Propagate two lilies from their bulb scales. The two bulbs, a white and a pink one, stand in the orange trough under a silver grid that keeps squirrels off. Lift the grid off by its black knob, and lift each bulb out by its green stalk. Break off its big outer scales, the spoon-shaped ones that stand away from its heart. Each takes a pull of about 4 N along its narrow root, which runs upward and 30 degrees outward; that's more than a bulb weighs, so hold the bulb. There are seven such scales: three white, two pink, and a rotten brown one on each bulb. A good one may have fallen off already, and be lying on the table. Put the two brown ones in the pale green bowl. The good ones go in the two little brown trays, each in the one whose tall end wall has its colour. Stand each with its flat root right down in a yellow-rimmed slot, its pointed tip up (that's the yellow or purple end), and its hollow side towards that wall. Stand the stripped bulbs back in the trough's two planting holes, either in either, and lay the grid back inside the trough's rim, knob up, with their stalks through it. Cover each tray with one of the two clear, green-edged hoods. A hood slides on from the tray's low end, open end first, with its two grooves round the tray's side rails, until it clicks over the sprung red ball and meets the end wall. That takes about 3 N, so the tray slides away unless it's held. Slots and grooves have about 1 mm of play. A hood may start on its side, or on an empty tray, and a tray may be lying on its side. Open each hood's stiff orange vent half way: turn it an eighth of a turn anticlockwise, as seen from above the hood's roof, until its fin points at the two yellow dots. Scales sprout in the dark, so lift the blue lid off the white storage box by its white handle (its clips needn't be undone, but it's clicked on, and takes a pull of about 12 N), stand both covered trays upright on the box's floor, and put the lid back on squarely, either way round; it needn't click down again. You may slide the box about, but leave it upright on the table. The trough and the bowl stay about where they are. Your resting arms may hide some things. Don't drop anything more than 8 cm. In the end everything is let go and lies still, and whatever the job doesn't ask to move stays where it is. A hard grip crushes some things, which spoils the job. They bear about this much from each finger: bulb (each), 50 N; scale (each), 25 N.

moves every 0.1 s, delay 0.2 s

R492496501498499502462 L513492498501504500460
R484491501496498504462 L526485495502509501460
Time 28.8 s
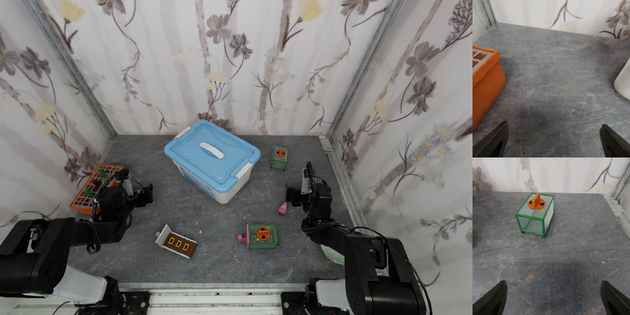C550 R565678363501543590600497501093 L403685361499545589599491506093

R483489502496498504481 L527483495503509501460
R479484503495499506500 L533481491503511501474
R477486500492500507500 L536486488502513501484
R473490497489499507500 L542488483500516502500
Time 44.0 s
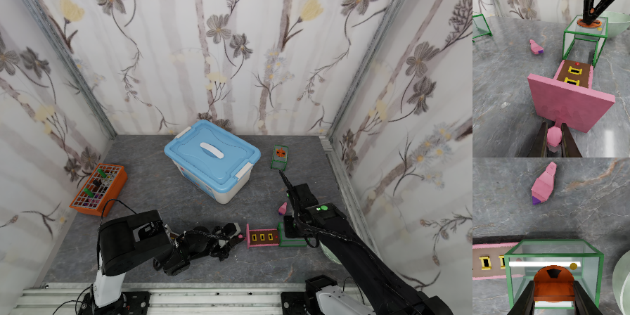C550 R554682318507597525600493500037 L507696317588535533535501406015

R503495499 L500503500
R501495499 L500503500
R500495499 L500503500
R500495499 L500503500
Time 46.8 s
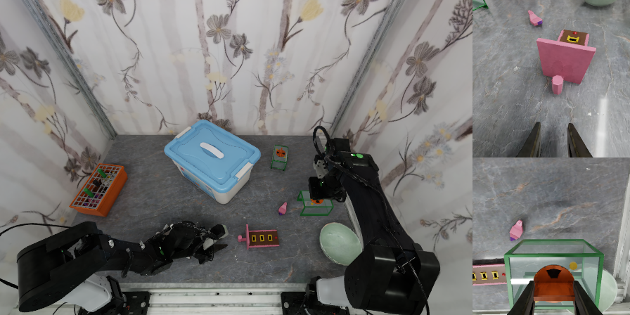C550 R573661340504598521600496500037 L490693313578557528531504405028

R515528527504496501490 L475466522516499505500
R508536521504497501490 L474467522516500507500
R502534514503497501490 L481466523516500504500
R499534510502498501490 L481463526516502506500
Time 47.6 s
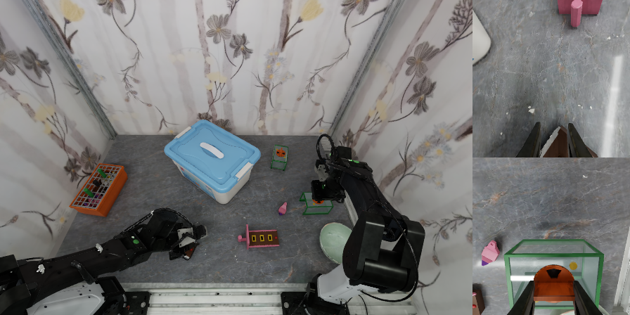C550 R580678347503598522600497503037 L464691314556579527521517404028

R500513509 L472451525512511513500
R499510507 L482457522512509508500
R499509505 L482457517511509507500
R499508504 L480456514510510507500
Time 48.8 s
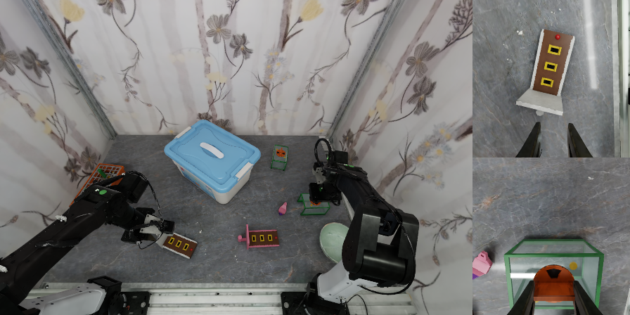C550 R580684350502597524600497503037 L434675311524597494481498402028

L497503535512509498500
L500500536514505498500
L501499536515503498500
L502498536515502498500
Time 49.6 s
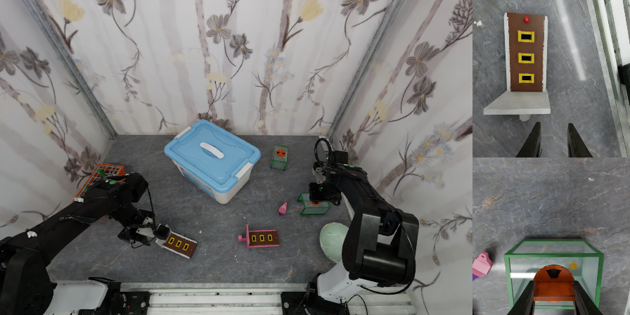C550 R580684350502597524600498503037 L430682310520596478465486407028

L501502537515500498500
L502499537517499498500
L503498536517499498500
L503497536517498498500
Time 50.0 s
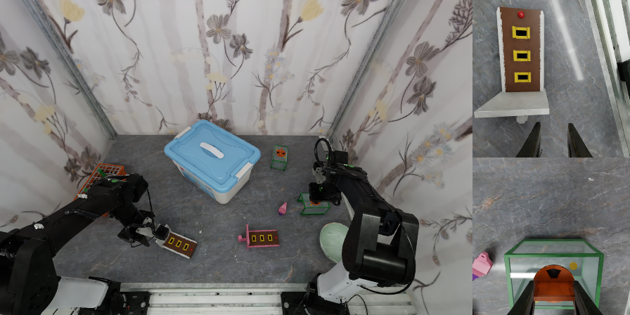C550 R580684350502597524600498503037 L429684310520595475463484409028

L503497536517498499500
L503497536517497499500
L503497534516497499500
L503497531514498499500
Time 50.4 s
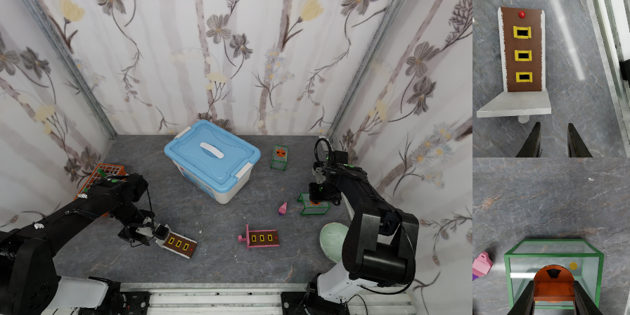C550 R580684350502597524600498503037 L429684311520595476462485409028

L502496527513498499500
L502496521510499500500
L500498514507499500500
L500499508504500500500
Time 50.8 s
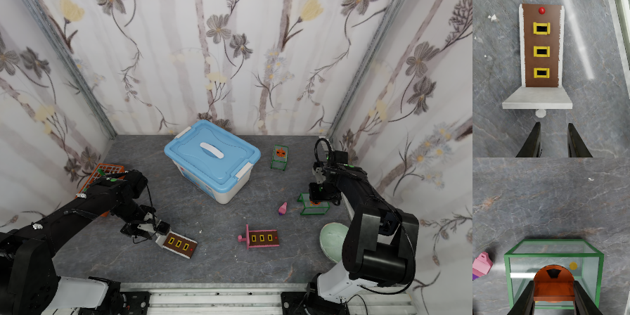C550 R580684350502597524600498503037 L430683316522596485464494407028

L500501503
hold
hold
L499500498
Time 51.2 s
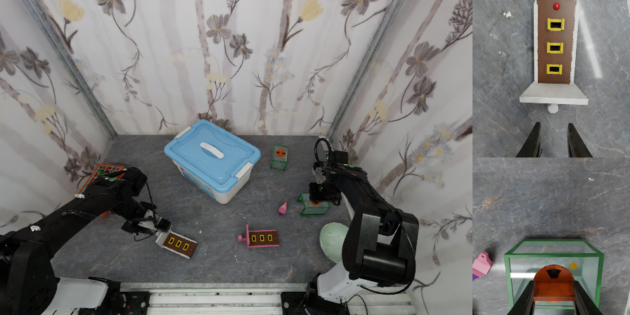C550 R580684350502597524600498503037 L430683319522597490464499407028

L499500497
L500500497
L500501497
L500501497
L500501497
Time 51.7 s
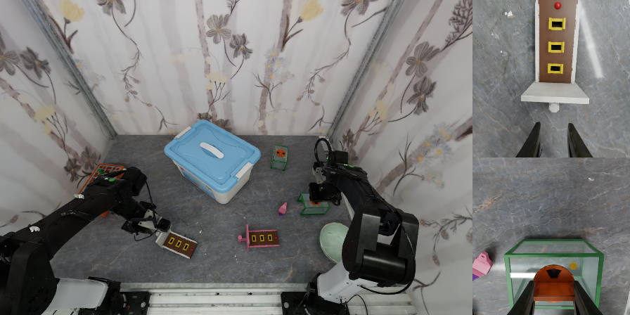C550 R580684350502597524600498503037 L430683320522597491464499407028

L500501497
R500500500500500500519 L501514497
R500500500500500500518 L501526497
R500485499502500499514 L502533498499501501500
R500470498503500499500 L503534503
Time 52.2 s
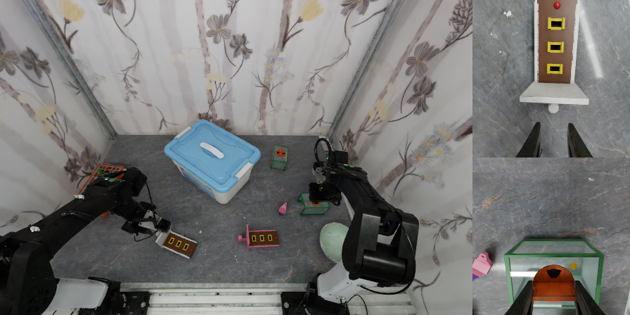C550 R580684350502597524600498503047 L430684319522597490464499407028

R500461498505500498500 L504530507
R496454499505500499500 L504523507
R491455498504500499500 L504519504
R477469491500500501500 L504515501
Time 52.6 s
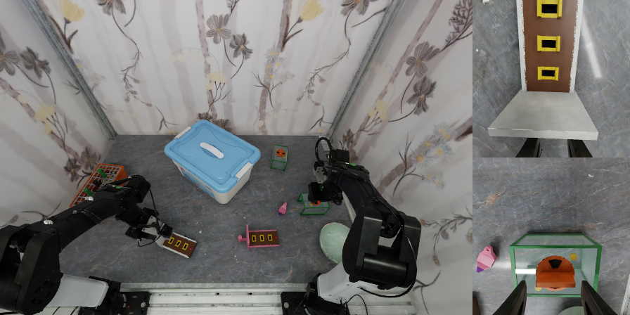C550 R580678348502597525600497503054 L430693319521597490464498407028

R465483486498500502500 L503509501
R459491482497501503500 L503506502
R460495479497503503469 L502506500499500500490
R462499475496505503469 L502506499499500500490
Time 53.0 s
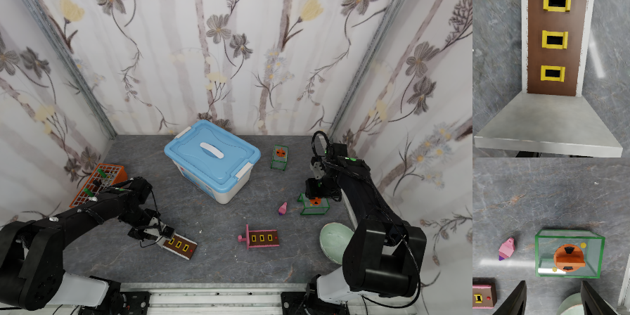C550 R572673347500597524600499506054 L430695319521597491463499407028

R462500474496505502484 L502506499498500500495
R473498481497505501500 L502505498
R474497481497505501500 L501503499499500500482
R473498479497505501500 L501501500500500500482
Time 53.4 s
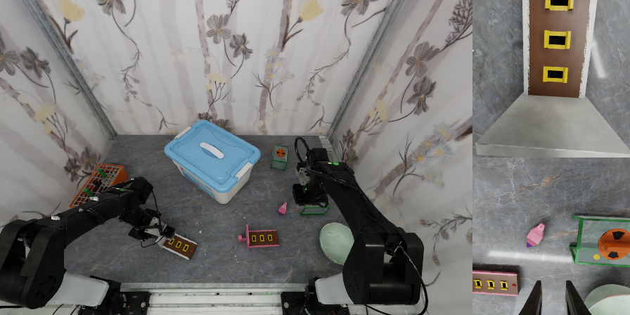C550 R559674340496598518600502508024 L430696319521597490463499407018

R467500474496505501500 L500500499500500500487
R474498479498504500500 L500500500500500500487
R475498481497505499500 L500500499500500500487
R472499482497506499500
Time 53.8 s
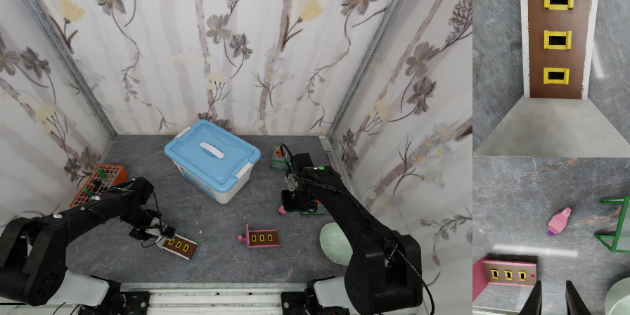C550 R549675333495599513600504508024 L430697319521597490463498407014

R465501479496505499500
R474501483496505499500
R474501485496506498500
R471502486496506497500
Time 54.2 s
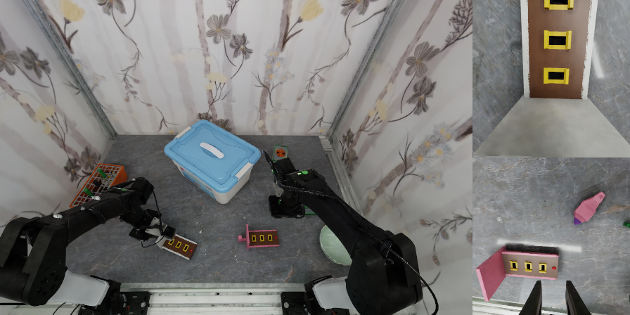C550 R538676327495599509599505509024 L430697319521597490463498407014

R463503486495505496500
R471499492497505497500
R475496495499507497500
R478495495501507497500
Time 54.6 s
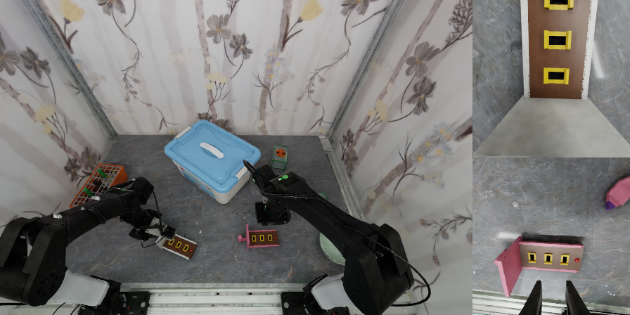C550 R528678321497600503600503509024 L430697319521597490464498407014

R478496494501505497500
R479497494500504497500
R485497497501505497500
R488496499501505497500
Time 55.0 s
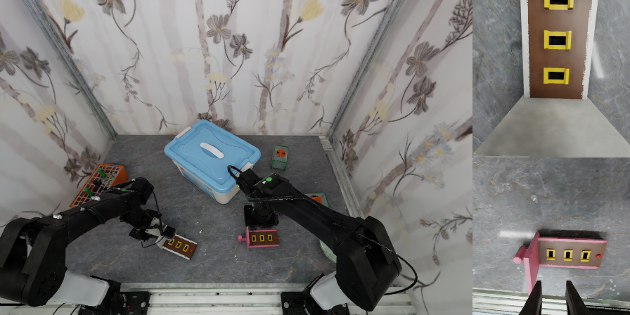C550 R520679319499600501600501508024 L430697319521597490464498407014

R491495499502504498500
R492495499502503498500
R492495499502503498500
R492496499502502498500
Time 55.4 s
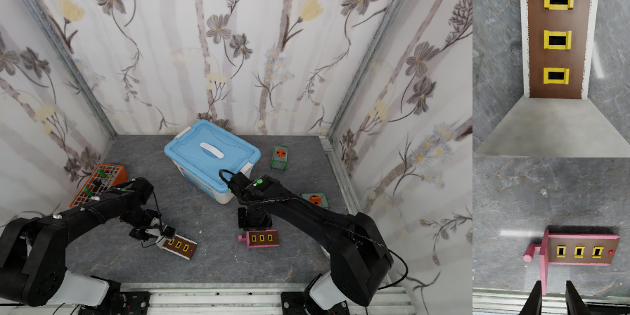C550 R516680317500600500600500506024 L430697319521597490464498407014

R491496499501502498500
R494495501502502498500
R496495502502503498500
R498495503502503498500
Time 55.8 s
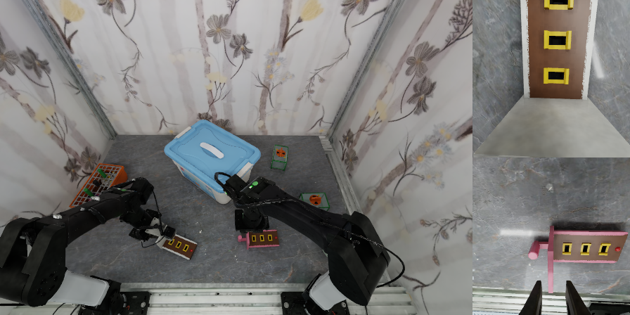C550 R514680315501600499600499506024 L430697319521597490464498407014

R499494503502502498500
R499494503502501498500
R499494503502501499500
R500496502
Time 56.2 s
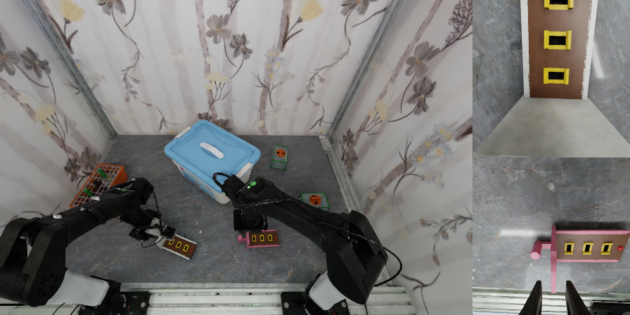C550 R513680315501600499600499505024 L430697319521597490464498407014

R501498501
hold
hold
hold
